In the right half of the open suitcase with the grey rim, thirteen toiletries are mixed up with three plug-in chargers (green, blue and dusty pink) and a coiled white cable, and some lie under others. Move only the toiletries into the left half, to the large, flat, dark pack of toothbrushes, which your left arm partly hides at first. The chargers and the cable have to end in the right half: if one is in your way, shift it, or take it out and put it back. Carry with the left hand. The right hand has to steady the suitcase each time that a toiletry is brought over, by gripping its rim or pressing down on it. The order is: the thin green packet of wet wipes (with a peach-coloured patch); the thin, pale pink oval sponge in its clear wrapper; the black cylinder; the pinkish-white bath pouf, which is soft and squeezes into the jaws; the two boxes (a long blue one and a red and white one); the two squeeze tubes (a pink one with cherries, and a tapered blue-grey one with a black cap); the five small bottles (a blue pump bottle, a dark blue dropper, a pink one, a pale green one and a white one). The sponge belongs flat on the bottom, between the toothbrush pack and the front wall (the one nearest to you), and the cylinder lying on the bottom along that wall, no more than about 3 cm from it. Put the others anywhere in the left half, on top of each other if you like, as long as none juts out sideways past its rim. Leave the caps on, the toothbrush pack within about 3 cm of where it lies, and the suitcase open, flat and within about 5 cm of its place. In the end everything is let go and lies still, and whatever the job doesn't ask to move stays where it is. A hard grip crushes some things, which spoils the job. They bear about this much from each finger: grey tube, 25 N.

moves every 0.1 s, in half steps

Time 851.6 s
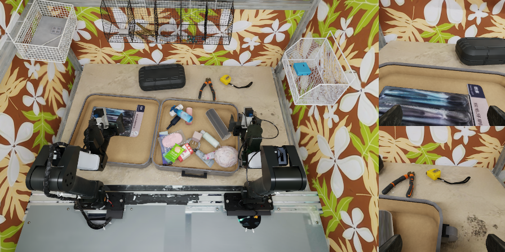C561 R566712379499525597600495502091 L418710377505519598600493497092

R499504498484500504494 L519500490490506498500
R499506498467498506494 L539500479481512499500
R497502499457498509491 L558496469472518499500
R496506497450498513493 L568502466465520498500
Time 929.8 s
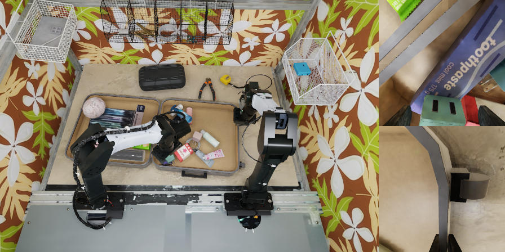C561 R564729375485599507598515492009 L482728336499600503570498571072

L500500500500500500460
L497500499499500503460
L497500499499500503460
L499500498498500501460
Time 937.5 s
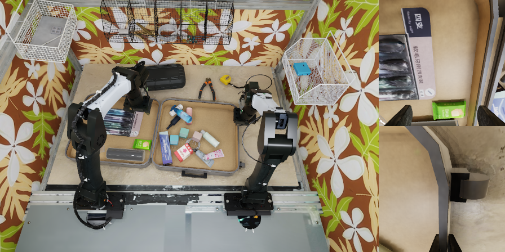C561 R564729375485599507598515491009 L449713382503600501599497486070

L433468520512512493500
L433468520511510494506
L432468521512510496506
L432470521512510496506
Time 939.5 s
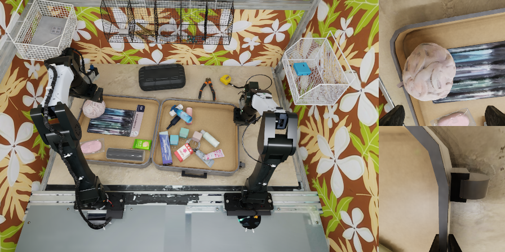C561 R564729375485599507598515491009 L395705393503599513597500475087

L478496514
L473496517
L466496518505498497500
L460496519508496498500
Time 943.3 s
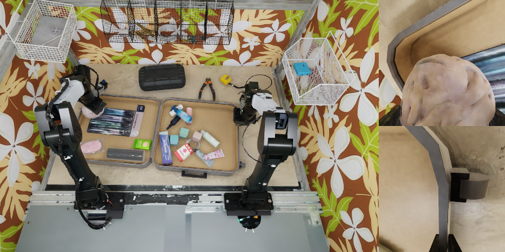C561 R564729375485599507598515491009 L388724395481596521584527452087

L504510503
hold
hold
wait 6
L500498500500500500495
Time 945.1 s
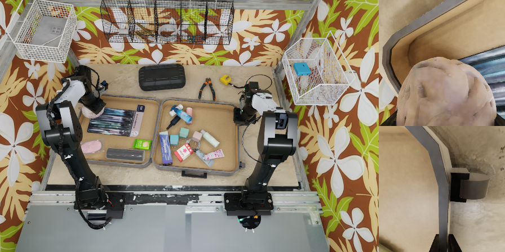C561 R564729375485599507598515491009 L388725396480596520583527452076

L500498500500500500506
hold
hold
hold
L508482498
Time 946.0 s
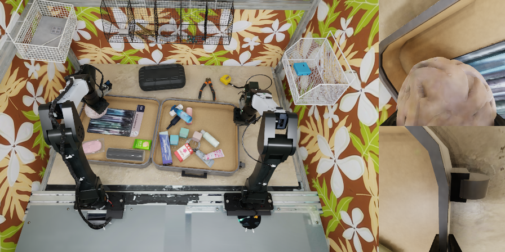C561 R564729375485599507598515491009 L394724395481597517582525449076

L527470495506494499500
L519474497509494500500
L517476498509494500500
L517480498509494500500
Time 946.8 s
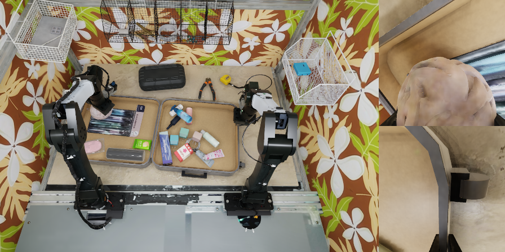C561 R564729375485599507598515491009 L399725394481597517583525450076

L500498500507496501500
L500496500507496501500
L500494500506496499500
L500494500506496499500
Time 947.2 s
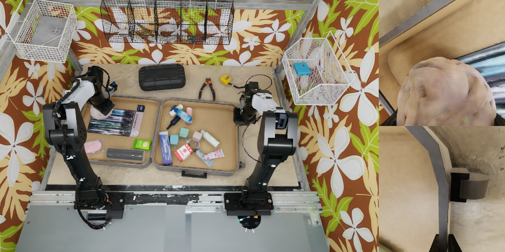C561 R564729375485599507598515491009 L399725394481596518583526450076

L499494498506496499500
L501494497506496499500
L501494497
L499494498
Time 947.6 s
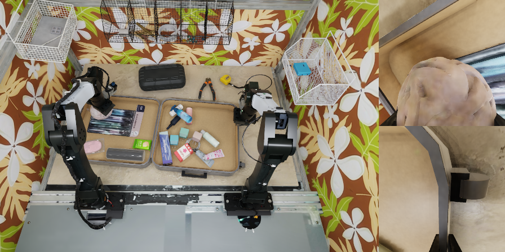C561 R564729375485599507598515491009 L399725394481596520583527452076

L502496499
hold
hold
hold
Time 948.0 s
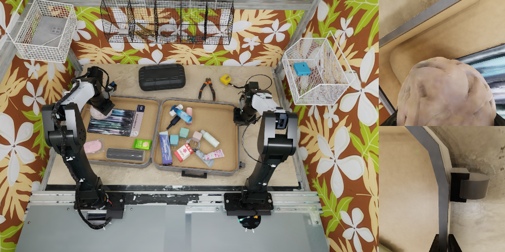C561 R564729375485599507598515491009 L399725394481596520584527453076

L499498498498502501516
L499498498498502501516
L499498498498502501510
hold
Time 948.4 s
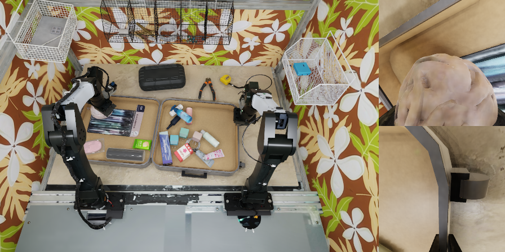C561 R564729375485599507598515491009 L399725394481596520584527453090

hold
hold
L504476498
L505456497
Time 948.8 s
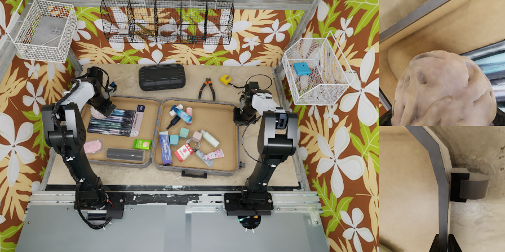C561 R564729375485599507598515491009 L399724393481596519584526452090

L511430494
L517414493
L527416483503496496500
L536426474501490493500
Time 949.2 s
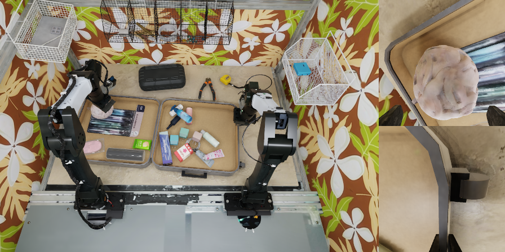C561 R564729375485599507598515491009 L402712392481596521583527452090

L546444462497484490500
L554456457496482488500
L562464455498480488494
L565470456499478485494
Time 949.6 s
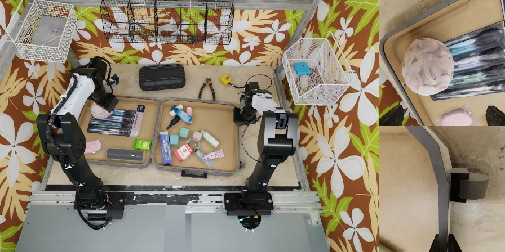C561 R564729375485599507598515491009 L409705387483597519586524456089

L567478455499476485494
L566490453499474485500
L566506449496474484500
L566516449494474485500
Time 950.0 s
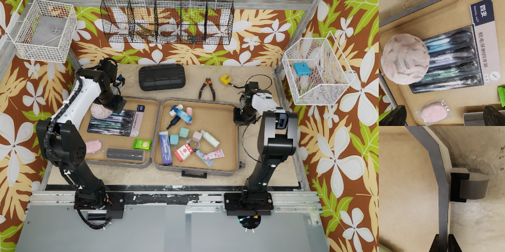C561 R564729375485599507598515491009 L421701380488597520591519463083

L565520452494474485494
L565522456495472487494
L565524456495472487495
L565524456495472487500
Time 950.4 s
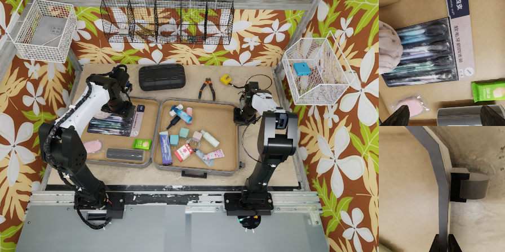C561 R564729375485599507598515491009 L432704373492598516595513471077

L564524459495472487500
L565524461496472488500
L566524462496472488494
L566524462496472488494
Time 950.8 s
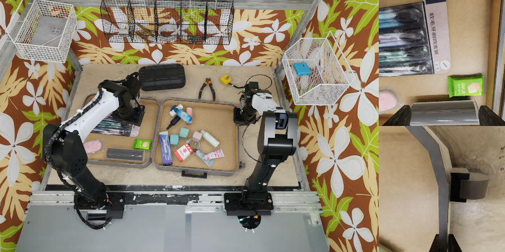C561 R564729375485599507598515491009 L444707364495599512598507480072

L564524463496472488495
L564524463497472490500
L564524463495470491500
L564524463494470492500
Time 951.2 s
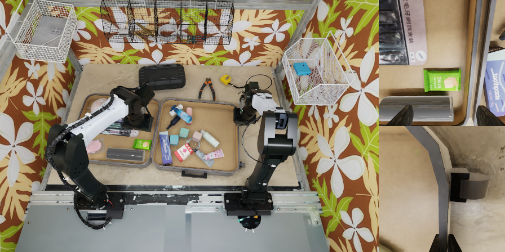C561 R564729375485599507598515491009 L455710358498600509599503489069

L564524463494470492494
L563530462490470494494
L564536459489472497494
L562542458487472500500
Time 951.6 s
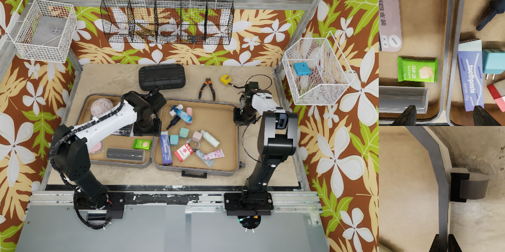C561 R564729375485599507598515491009 L464710352502600508600498498062

L542540473489476501500
L538536478489476501500
L535532481492478502500
L539532479490480503500
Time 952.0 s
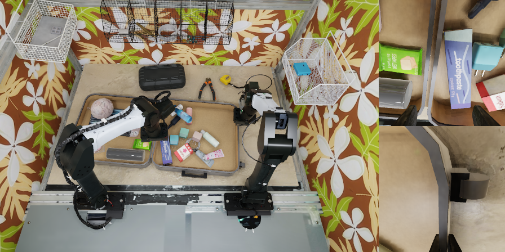C561 R564729375485599507598515491009 L472714347502600505600498507060

L531528486493486504500
L526522493495486503495
L522518495496486502495
L526518493495488503500
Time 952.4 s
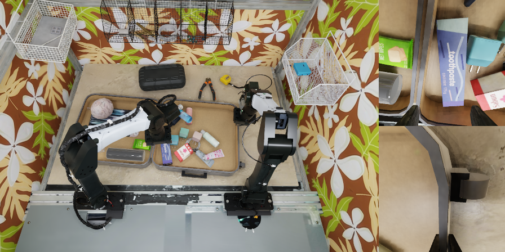C561 R564729375485599507598515491009 L475715344502600503599498512056

L524522494495490503500
L522522495495490503500
L520522494495490503500
L520520494495492503500
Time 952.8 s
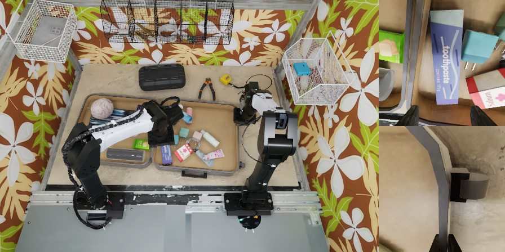C561 R564729375485599507598515491009 L478716342502600502599498514056

L519520497496492505500
L513518500496494505500
L508518502496494505500
L504516503496496505500
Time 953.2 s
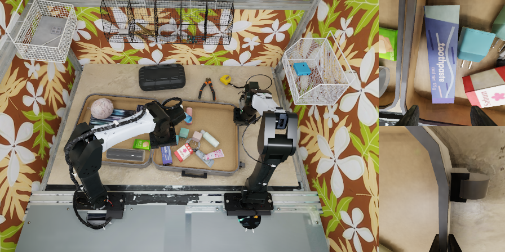C561 R564729375485599507598515491009 L480717342502600502599498516056

L504516503497496504500
L504516503497496504500
L501514502
L501508502
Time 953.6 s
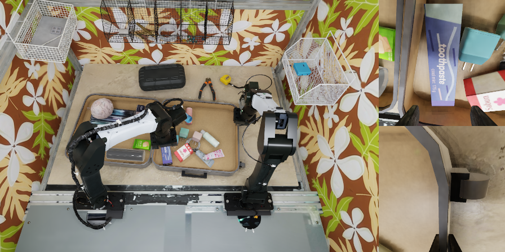C561 R564729375485599507598515491009 L480718342501600500599499517056

hold
hold
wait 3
L500520500
L500538500
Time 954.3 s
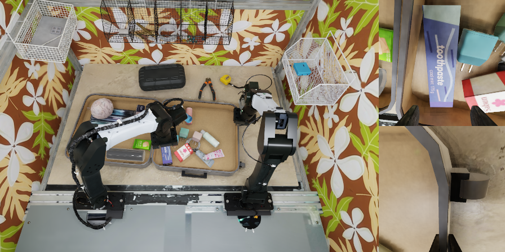C561 R564729375485599507598515491009 L481719342501600501598498518056

L497556499
L494566497
L496560497
L497540499
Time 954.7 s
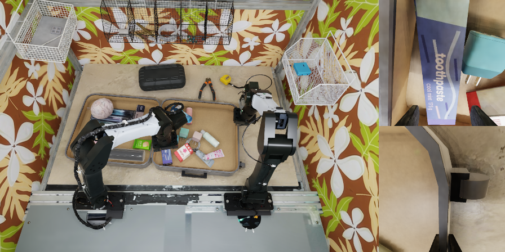C561 R564729375485599507598515491009 L481727342501600500598499518056

L497532499
L496528497
L493532495
L492534493
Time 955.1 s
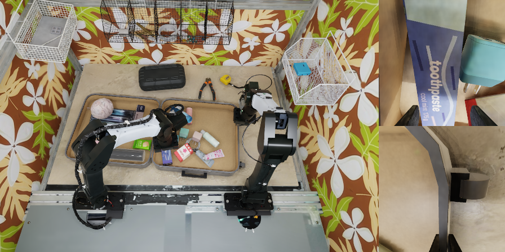C561 R564729375485599507598515491009 L481729343502600501598498518056

L490532494
L490530494
L490534494
L490530494496502505500
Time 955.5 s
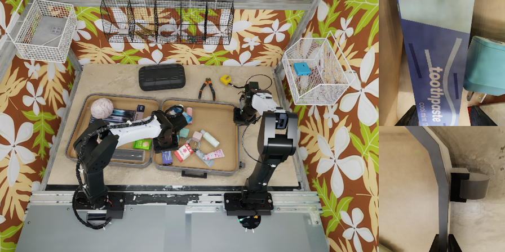C561 R564729375485599507598515491009 L481733343502600501598498518056

L492520493
L492514493
L492512493
L492512493
L492512493
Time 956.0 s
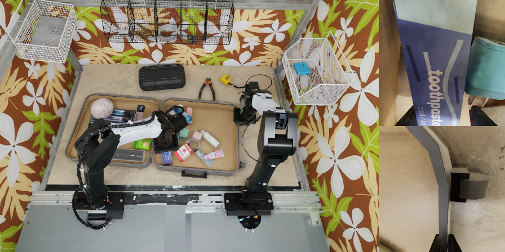C561 R564729375485599507598515491009 L481734343501600501598499518056

L492512493
L492510493
L493508495
L493508495
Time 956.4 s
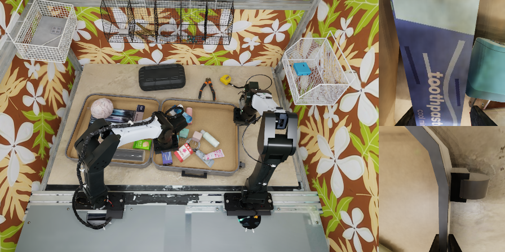C561 R564729375485599507598515491009 L481734343501600501598498518056

L493506495
L493506495
L493504495
L493504495
L494502494
L495500496
L498498496
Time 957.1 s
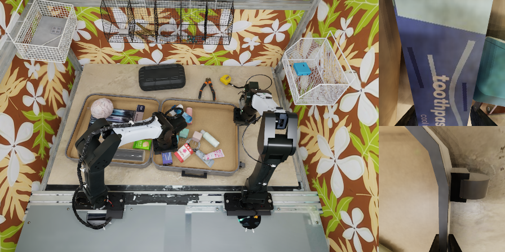C561 R564729375485599507598515491009 L480735342500600500599500517056

L499496498
L502494499
L504494503
L504494503
L504494503
L504494503
L504494503
L504494503
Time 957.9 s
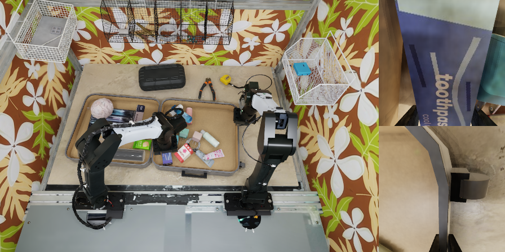C561 R564729375485599507598515491009 L480736342499600499599501517056

L504496503502498499460
L504494503502498499460
L502496504504500498461
L505496504504500498465
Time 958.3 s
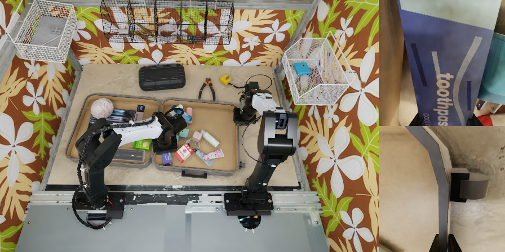C561 R564729375485599507598515491009 L480735342499600499599501517036

L505496504504500498465
L505496504504500498465
L505496504
L503496505
L503496505
L503496505
L503496505
L503496505
L503496505
L503496505
L503496505
L502498504
L501498502
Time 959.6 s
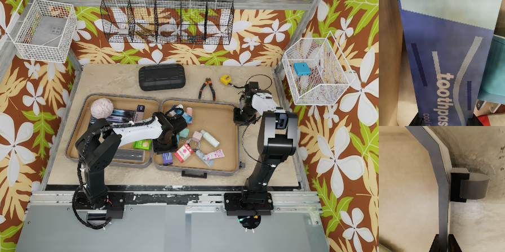C561 R564729375485599507598515491009 L480735342500600500599500517036

hold
hold
hold
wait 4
L499478498
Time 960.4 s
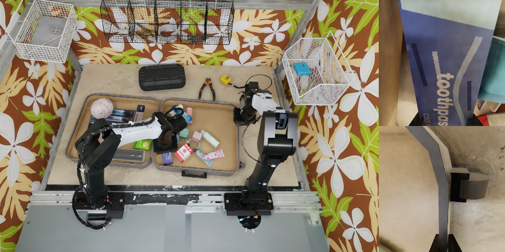C561 R564729375485599507598515491009 L480735342500600501599500517036

L499456498
L499430498
L502412504
L495410512499502498490
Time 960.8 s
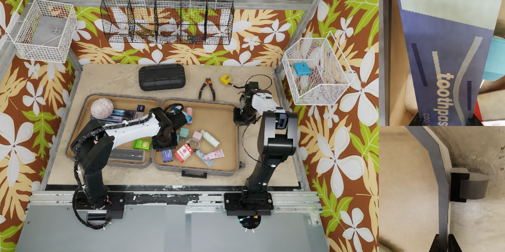C561 R564729375485599507598515491009 L481726343501600502599498517036

L483416516496504502490
L466438530496508505490
L453454543494510506490
L444470557496512505490
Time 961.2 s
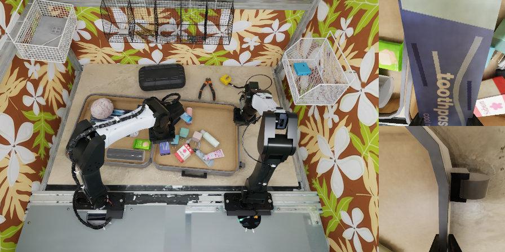C561 R564729375485599507598515491009 L477716348501600502599499515036

L445480563496516505490
L451490565496518502490
L454498567496520502490
L454510567495520503490
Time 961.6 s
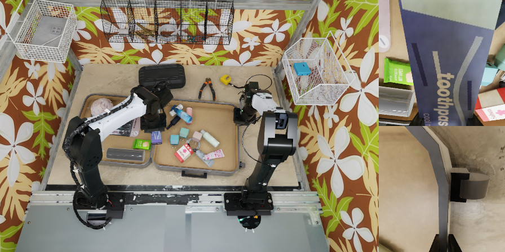C561 R564729375485599507598515491009 L469712358502600503599498510036

L455516569493520504490
L455520569493520504490
L456518571495520503490
L458520570495522503490
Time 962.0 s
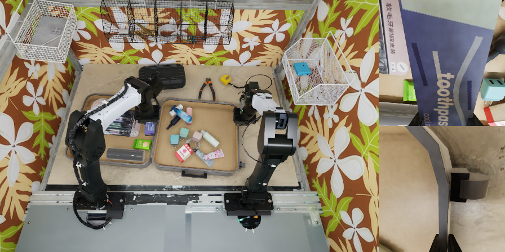C561 R564729375485599507598515491009 L461713369501600503600499503036

L458524570494522501490
L460540565494520501490
L463554558494520501490
L476568540496516500490
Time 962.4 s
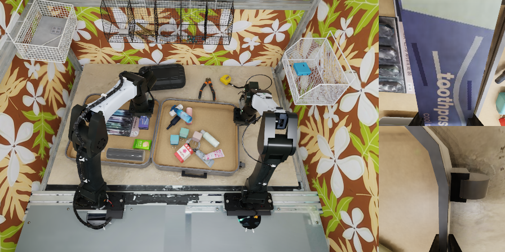C561 R564729375485599507598515491009 L454717377499600500600501496036

L492572532497512499490
L499568523499508498490
L500556518499506498490
L500554513
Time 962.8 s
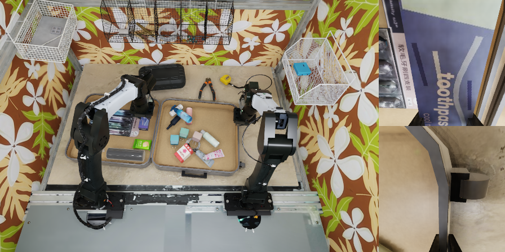C561 R564729375485599507598515491009 L454722379500600501600500492036

L500552513
L498552510
L500550509
L499550507
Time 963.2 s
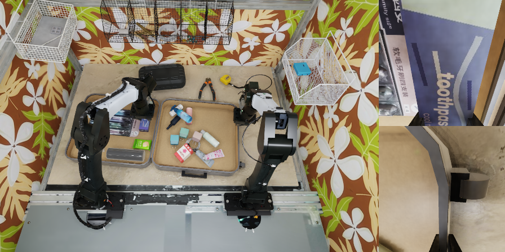C561 R564729375485599507598515491009 L454726379500600502600500491036

L499548507
L499548507
L501546506
L498540505
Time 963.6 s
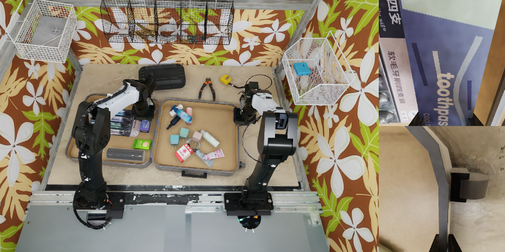C561 R564729375485599507598515491009 L454729379500600502600500491036

L498534505493500499490
L497532504493500499490
L499530503493500499490
L500528504
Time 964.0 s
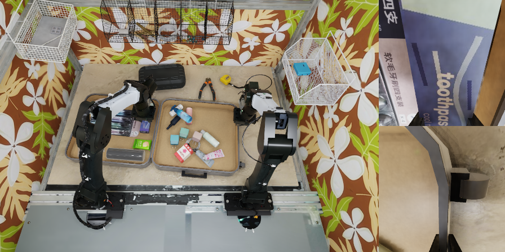C561 R564729375485599507598515491009 L454731379499600501600501491036

L500522504
L499510507
L499500507
L502494508
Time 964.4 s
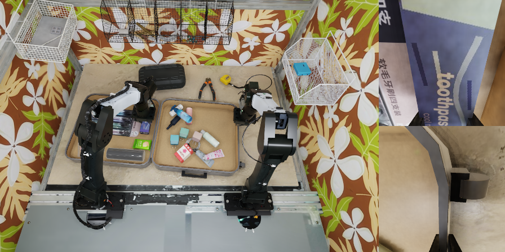C561 R564729375485599507598515491009 L454734379500600499600500492036

L503494505
L504496503
hold
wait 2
L501500497500500500522
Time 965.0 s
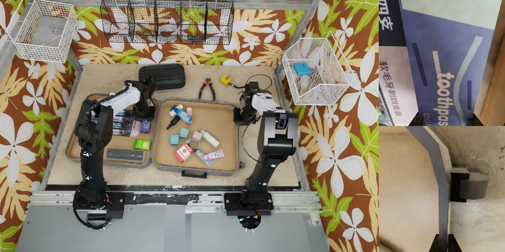C561 R564729375485599507598515491009 L454733380500600500600500492037

L501500497501500502522
L501500497501500502519
hold
hold
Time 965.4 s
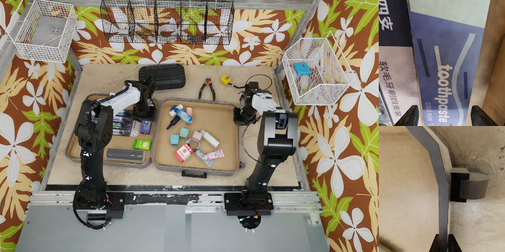C561 R564729375485599507598515491009 L454733380500600500600500492057

hold
L499476498
L497454499
L503428494
L507410487
L521412466504510500500
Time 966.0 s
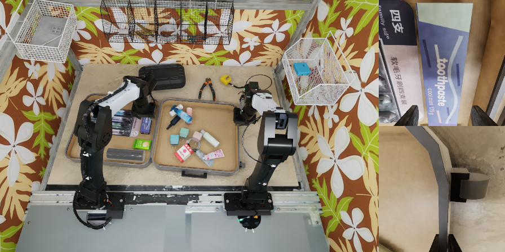C561 R564729375485599507598515491009 L455726381501600501600500491057

L536418449508520498500
L550434437512528498500
L554454431512530498500
L552472431513532500506
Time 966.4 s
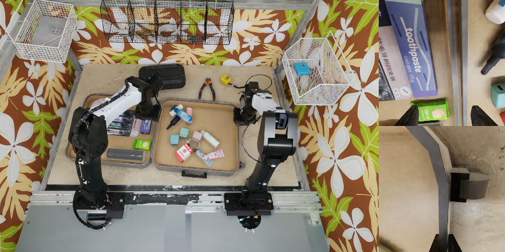C561 R564729375485599507598515491009 L462717373503600505598498480057

L553480442517532498506
L556484447518532495505
L559482453521532493500
L561486454523532492500
